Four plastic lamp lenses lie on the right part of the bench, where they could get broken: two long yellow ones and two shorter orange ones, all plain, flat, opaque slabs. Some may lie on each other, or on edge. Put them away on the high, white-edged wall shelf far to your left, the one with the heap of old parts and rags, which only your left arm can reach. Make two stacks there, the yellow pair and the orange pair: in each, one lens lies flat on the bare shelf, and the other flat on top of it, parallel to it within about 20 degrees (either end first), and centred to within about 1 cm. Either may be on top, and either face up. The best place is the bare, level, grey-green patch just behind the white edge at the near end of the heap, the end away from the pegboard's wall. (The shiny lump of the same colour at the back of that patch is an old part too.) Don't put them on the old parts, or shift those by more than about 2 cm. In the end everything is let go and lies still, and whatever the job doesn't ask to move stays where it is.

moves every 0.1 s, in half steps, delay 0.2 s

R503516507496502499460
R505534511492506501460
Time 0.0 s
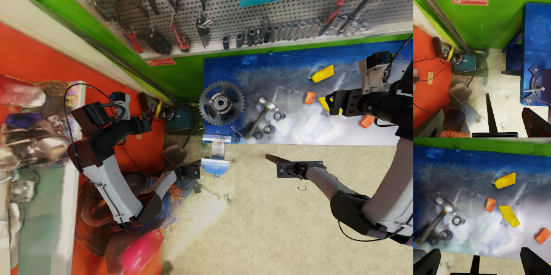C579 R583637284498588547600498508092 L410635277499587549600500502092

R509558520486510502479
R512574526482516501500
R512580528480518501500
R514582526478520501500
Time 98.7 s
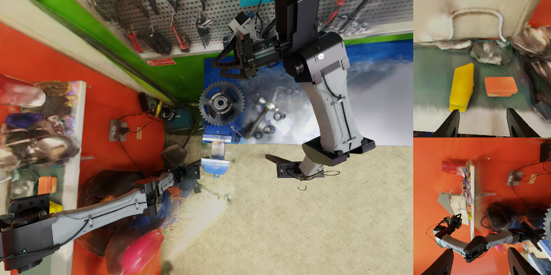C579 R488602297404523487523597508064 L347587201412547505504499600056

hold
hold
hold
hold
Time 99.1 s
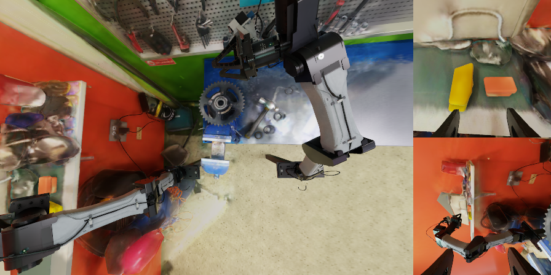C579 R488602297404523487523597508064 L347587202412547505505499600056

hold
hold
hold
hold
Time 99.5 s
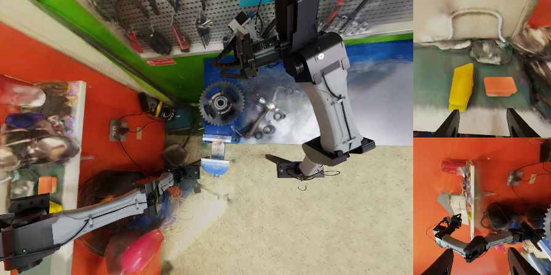C579 R488602297404523487523597508064 L347587201412547505505499600056

hold
hold
hold
hold
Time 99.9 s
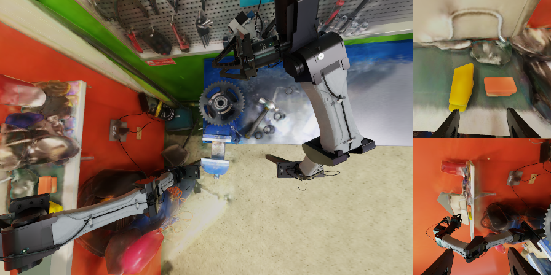C579 R488602297404523487523597508064 L347587201412547505505499600056

done
